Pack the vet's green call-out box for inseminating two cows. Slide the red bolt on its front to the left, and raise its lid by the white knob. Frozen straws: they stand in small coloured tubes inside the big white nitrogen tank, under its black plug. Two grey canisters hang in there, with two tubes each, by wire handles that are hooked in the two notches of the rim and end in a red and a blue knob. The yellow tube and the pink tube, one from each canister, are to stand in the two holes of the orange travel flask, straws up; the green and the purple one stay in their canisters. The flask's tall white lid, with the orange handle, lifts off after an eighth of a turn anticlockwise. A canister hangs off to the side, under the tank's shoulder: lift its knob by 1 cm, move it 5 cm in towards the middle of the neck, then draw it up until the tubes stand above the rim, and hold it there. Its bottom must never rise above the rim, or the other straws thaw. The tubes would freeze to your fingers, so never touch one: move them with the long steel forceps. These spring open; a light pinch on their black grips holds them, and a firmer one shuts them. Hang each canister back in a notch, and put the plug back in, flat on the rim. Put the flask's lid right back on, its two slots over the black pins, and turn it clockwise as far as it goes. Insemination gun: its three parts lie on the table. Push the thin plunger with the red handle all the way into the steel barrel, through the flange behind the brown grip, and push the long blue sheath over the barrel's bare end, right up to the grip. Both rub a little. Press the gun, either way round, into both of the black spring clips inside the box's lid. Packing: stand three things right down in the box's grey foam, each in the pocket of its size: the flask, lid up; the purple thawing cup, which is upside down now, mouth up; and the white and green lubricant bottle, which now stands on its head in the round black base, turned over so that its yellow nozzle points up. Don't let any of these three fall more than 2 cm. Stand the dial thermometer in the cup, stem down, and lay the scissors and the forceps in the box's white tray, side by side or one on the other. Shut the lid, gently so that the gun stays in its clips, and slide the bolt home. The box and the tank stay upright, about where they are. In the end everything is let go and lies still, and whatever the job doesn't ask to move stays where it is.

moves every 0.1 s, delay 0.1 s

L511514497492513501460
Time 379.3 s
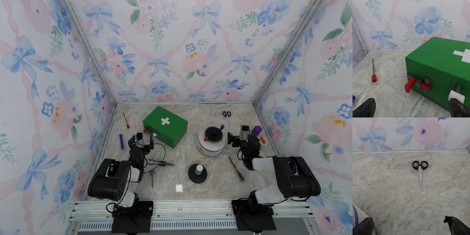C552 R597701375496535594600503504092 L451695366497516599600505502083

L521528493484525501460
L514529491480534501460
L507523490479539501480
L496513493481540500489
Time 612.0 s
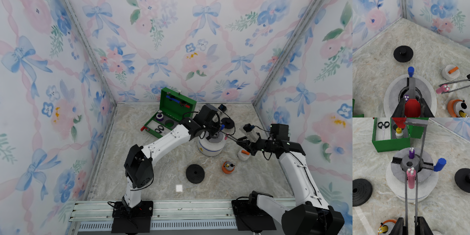C552 R583673345442563551566501575020 L557660364566557549560499420017

R498489497502499501500
R498489497
R499492499
R499496499
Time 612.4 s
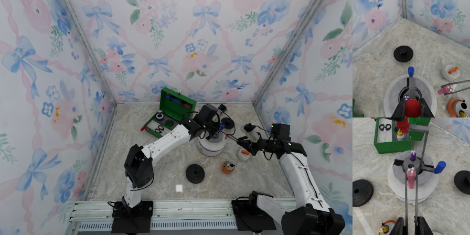C552 R583671344441562551565500576020 L557660364566557549560499420017

hold
hold
hold
hold
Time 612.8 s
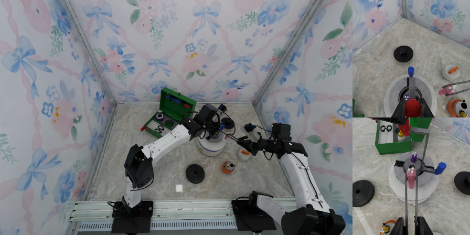C552 R583671344440562551565500576020 L557660364566557549560499420017

hold
R500507486501495500500 L502500502502500498490
R500513471501491499500 L505500504503501496490
R507526450501489499500 L504511504503501496490
R510539434499488499500 L503519504503501496490
R515544434498491499500 L502528502503501497490
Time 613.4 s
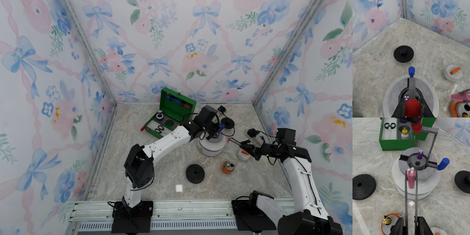C552 R588674334440561552562495578020 L557666365566557549560500420017

R513542439498492499500 L504527501503501496490
R512538454499495501500 L504522501503501496490
R511536466499498502500 L505520502503501496490
R502536478498497505500 L504518501502501497490
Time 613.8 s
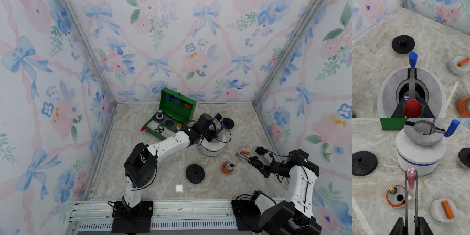C552 R597685321445564554565491576020 L556679364565558549560500420017

R494536485496497506500 L503520500500501498490
R488530488495497507500 L503515500
R488522490495498507500 L504512501
R490514492496498506500 L502507499
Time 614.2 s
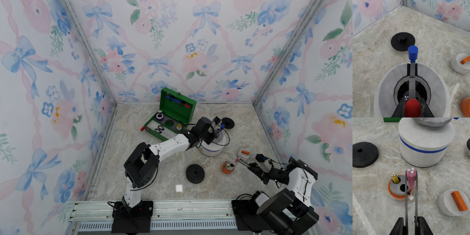C552 R597694318442563553564494577020 L556682364566557549560500420017

R491510493496499506500 L500507497
R491508493496499506500 L494508493
R491507493495500506500 L490505490
R490507493495500506500 L487498487
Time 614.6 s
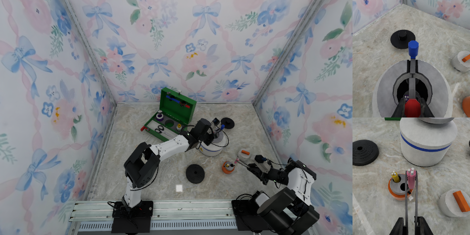C552 R597695318442563552563493577020 L554687363565558549560500420017

R490507492495500507500 L485491486
R492505493495500506500 L483495484
R494502495496500505500 L484496486
R496500497498500503500 L489495489
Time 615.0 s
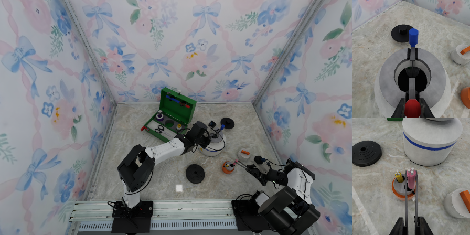C552 R596696317440562550563498578020 L548686359565558549560500420017

R497500497 L493495492
R498500498 L498496495
L500498497
L501497498500501499490
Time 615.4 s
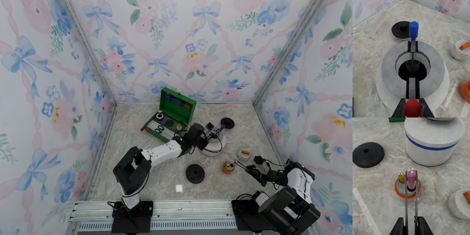C552 R595696316439562549563500578020 L546687357565558549560500420017

L501496498
L501496498
L501496498
L501496498
L501496498
L501496498
L501496498
L501496498
L501496498
L501497499
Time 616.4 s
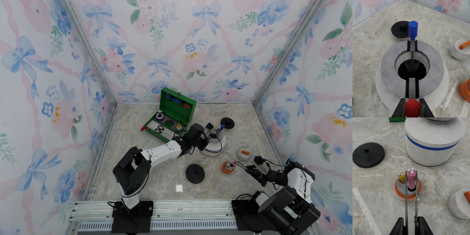C552 R595696316439561549563500578020 L546686357566558549560499420017

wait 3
R500501501
R501501502 L500501501
R501503503
R500504503 L501502502
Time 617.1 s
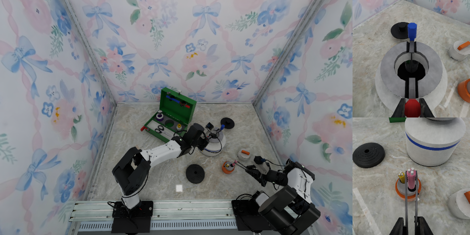C552 R595697316438561549563501578020 L546686357566557548559499420017

R500505503 L500504501
R501506503501500498500 L500507501
R501506503 L500508501
R501507503 L499508501
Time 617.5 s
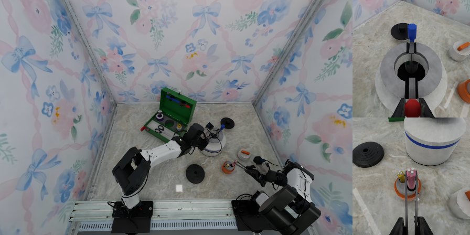C552 R595698316439561550563500577020 L546686357567557549559499420017

R501507503 L500507501
R501507503 L500507501
R501507503 L500507501
R501508503 L499507501
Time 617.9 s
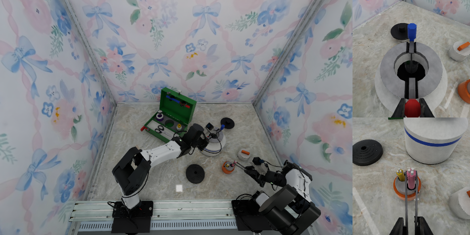C552 R595700316439561550563500577020 L547686357567556549559499420017

R501507502 L499507501
R500507502 L499507501
R500506502500500500500 L500506501
R500505501 L500505500
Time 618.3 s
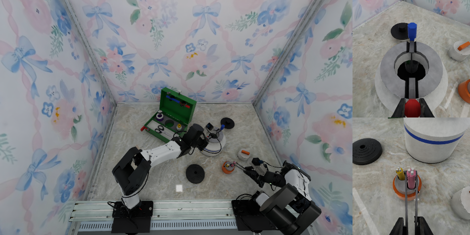C552 R595702316439561550563500577020 L546686357567556549559499420017

R501503501 L500505500
R501502501 L500505500
R501502501 L500504500
R501502501 L500502500
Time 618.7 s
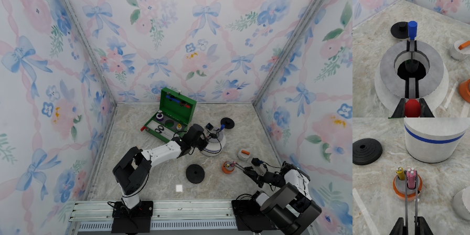C552 R595702316439561550563500577020 L546687357566557548559499420017

R501502501
hold
hold
hold
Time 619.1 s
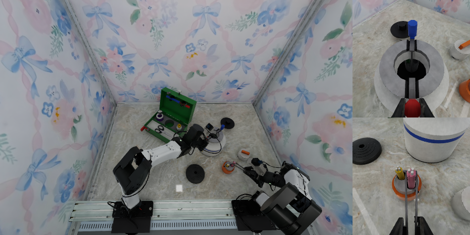C552 R595703317439561550563500577020 L546687357566557548559499420017

hold
R502503502500500499500 L500501500500500500523
R503505503501500498500 L500501500500500500523
R503510503 L498503498499500501517
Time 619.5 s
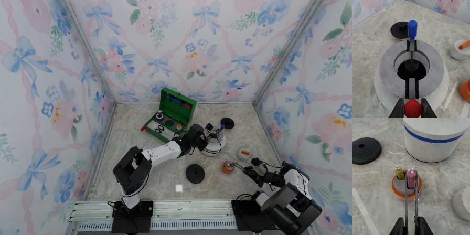C552 R595704317439561550563500577020 L547687357567556549559499420038

R503513503 L495506496497500503500
R502513502 L489497491496500504500
R500512501501500499500 L483488487496500505500
R500508500 L482474486498500502500
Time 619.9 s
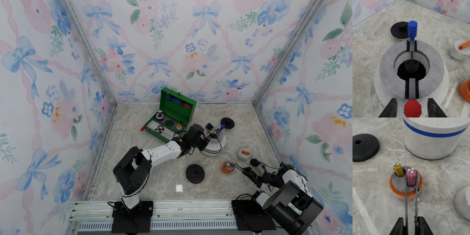C552 R595707317439561550564500577020 L546688356565559548559499420039

R499505500500500500500 L483459488501500499500
R500502500500500500504 L488463491
L491477494
L495489496
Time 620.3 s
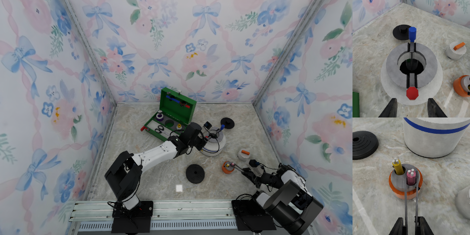C552 R595709317439561551564499577024 L542679354567556549560499420039

L496493497
L497491497
L497490498
L498489498
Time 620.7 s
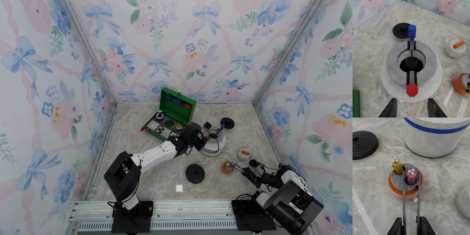C552 R595709317439561550564499577024 L542680353565559548560499420039

L498489499
L499492499
L499496500
hold
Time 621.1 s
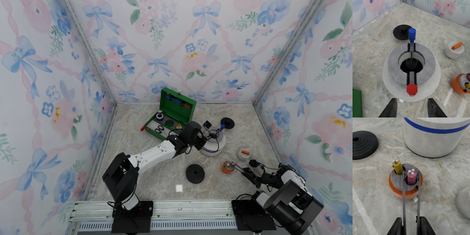C552 R595709317439561550564499577024 L541677353566557548559499420039

hold
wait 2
R498497498499500502500 L487504497498497502500
R496495497498500502500 L473507494495494504500
R494488496497500503500 L447508488493489506500
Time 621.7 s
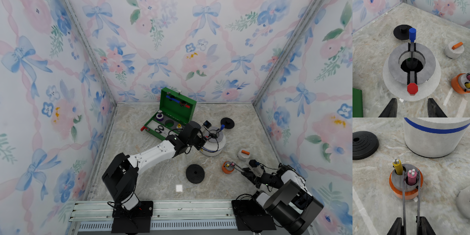C552 R594709316438561550564501577024 L539676353565558548560499420039

R494481496497500503500 L427510483492485507500
R499471501498502502500 L414512480490481508500
R503463506497505502500 L410512480490479508500
R501461517498507501500 L410515480489477508500
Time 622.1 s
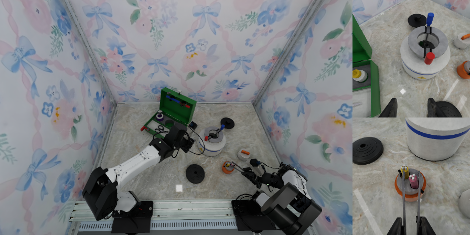C552 R594703316438561550564503576024 L516673348556562555571498430039

R497461526497508501500 L410518478488475509500
R485461535499506501500 L412519478488473508500
R479459543501506499500 L414517478488472507500
R469457550504505498500 L424515482489474506500
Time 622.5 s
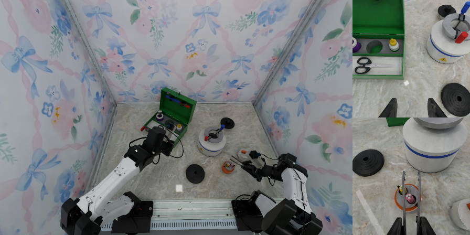C552 R587692323437563546562505578024 L488671342539566564587497451039

R463454555506505498500 L434513486491476504500
R455454560507505499500 L455515491492483504500
R448453564508505500500 L470515494493488503500
R442457566509504501500 L485517495494493503500
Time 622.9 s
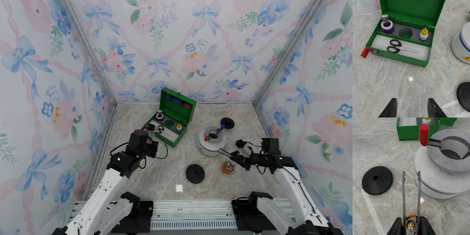C552 R569683332434565538554505584024 L472669340525568569595496469039

R438460566510504502500 L491515497495496502500
R435465565511505502500 L495514498496497502500
R431464565513504503500 L496514498496497502500
R428469565513504504500 L497514498496498502500
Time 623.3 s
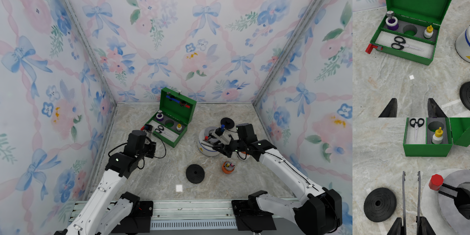C552 R546681344433568531548508587024 L471669339524569568596496471039

R427473564513504505500 L497514498496498502500
R426479562512503505500 L497512498496498502500
R425482561512503506500 L498507499497498501500
R425487561512503506500 L499504500
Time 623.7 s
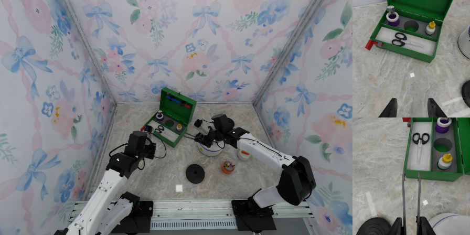C552 R520684359433569527544508589024 L470672339521572567596497473039

R426492560512503506500 L500502501
R427497559512502506500
R428501558511502506500
R433501556512503507500
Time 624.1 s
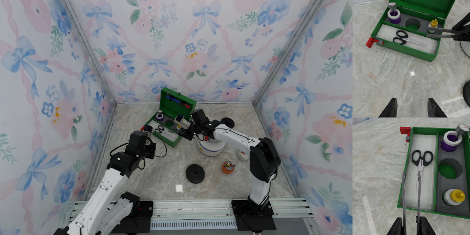C552 R501691371433569526542507590024 L469673339520572566596497474039

R437500553512503507500
R451498545513503508500
R461497538513503509500
R477502526511503507500
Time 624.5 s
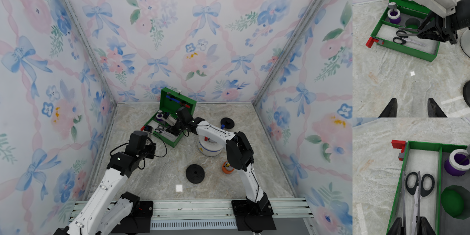C552 R485700381431568527541505591024 L469673339520572566596497474039

R485504521509504506500
R488497518509504506500
R490492516509503506500
R490490514509503505500
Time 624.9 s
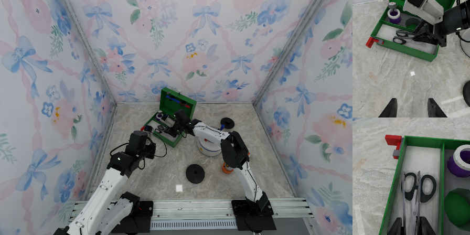C552 R484705382431567528542505591024 L469673339520572566596497474039

R491490514508503505500
R491490514508503505500
R491490513508503505500
R491490513508503505500
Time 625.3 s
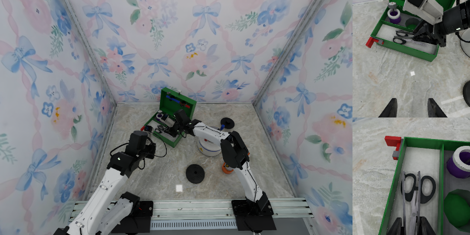C552 R484705383431567528542505591024 L469673339520572566596497474039

R491490513508503505500
R492490512507502504500
R493490510506502504500
R495491507504501503500
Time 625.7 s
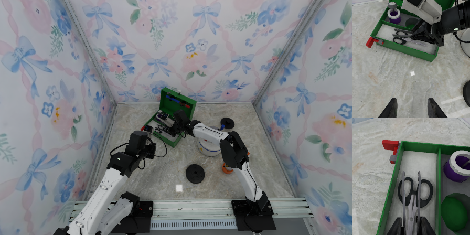C552 R483705384431564532543502590024 L469673339520572566596497474039

R496491505503501503500
R497493503
R498495502
R499497500
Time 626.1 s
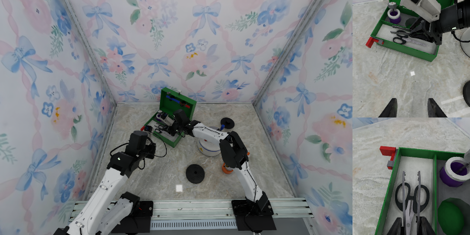C552 R482703386429562534544501590024 L469673339520572566596497474039

R500497500
R500497500
R500498500
R500498500
R500498500
R500498500
R500498500
R500498500
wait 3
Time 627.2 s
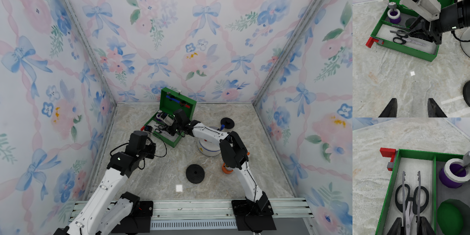C552 R482703386429561535544500590024 L469673339520572566596497474039

hold
R499500501501499501500
R497501502503499502500
R498510501503499502500
R498519500502499502500
R501530498
R502537496498499498500
R502533496498499498500
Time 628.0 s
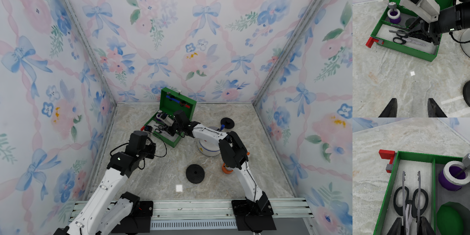C552 R481706387428559536544499590024 L469673339520572566596497474039

R502526496
R502517496499499499512
R502513497499499499512
R504510495499499499507
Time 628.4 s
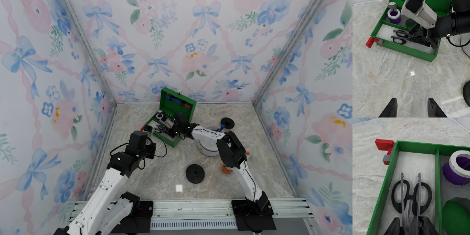C552 R481709386428560535544500590035 L469673339520572566596497474039

R507509492498499498500
R517498489496500496500
R527484486496500495500
R545465488495503495500
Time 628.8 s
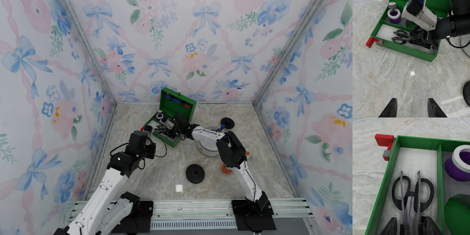C552 R483712384430563533544502590036 L469673339520572566596497474039

R558447491496506495500
R573441501497510495500
R581448505496512493500
R586462504494514492518
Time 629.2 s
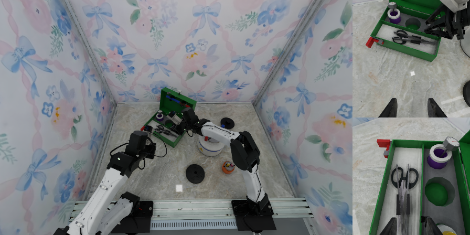C552 R500691385434564538552502586036 L469673339520572566596497474039

R588475502492514490518
R590484501491516489510
R591486502492517490500
R592489502493519490500
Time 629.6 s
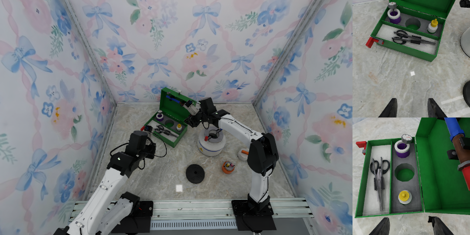C552 R526681391444569546566503575054 L469673339520572566596497474039

R593492502493519491500
R593500502493520492500
R593507502493521492500
R592516499493521493500
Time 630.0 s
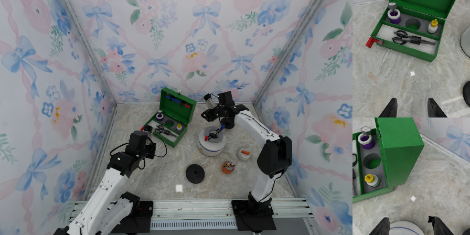C552 R553677396459574554581502559054 L469673339520572566596497474039

R590520498494522493500
R586526494494521494500
R582529493495521495500
R570529494497518496500
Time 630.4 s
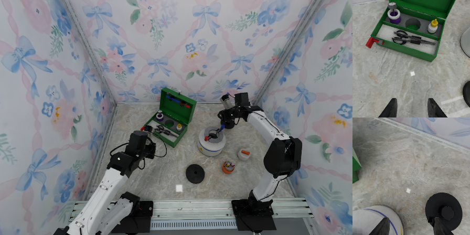C552 R581685397475579556592502539054 L469673339520572566596497474039

R559527497499515497500
R539527502500510498500
R524531506500506499500
R511532505498503499500
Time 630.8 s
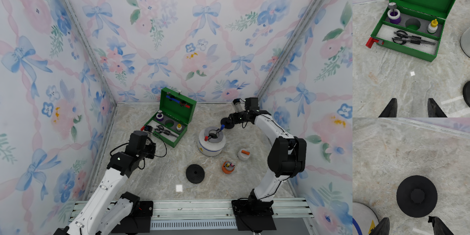C552 R595692399483579558596500528054 L469673339520572566596497474039

R506537502495502499500
R505530497495502499500
R505521495496502499500
R505516493496502499500
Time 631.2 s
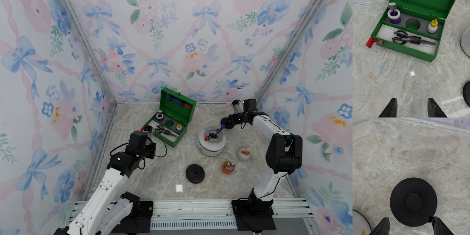C552 R595697400483580557596500527054 L469673339520572566596497474039

R505514493496502499500
R505515493496502499500
R505515493496502499500
R504514493496502499500
R504510495497501499500
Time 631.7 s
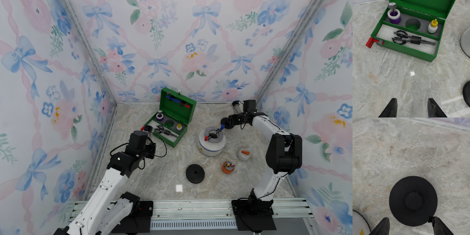C552 R595699399484581556596500527054 L469673339520572566596497474039

R503506498
R502502499
R502501499
hold
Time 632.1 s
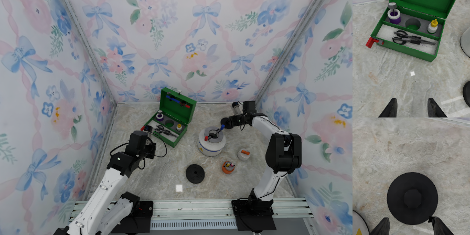C552 R596701399485582555597500526054 L469673339520572566596497474039

hold
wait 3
R499503505501500500500
R499506510503500500500
R498516516
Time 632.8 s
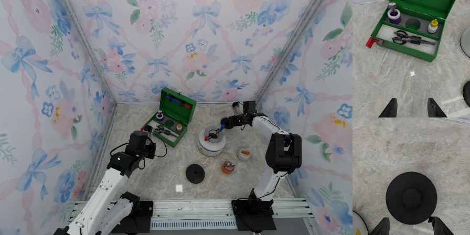C552 R596702400485582555597500526054 L469673339520572566596497474039

R496523520
R495526519501500500500
R493524517
R494512514
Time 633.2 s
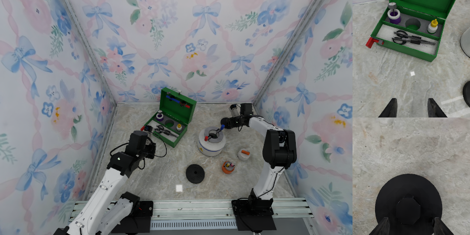C552 R597713402486584552597501525054 L469673339520572566596497474039

R494501514504500501500
R494498510
R494498508
R494498507
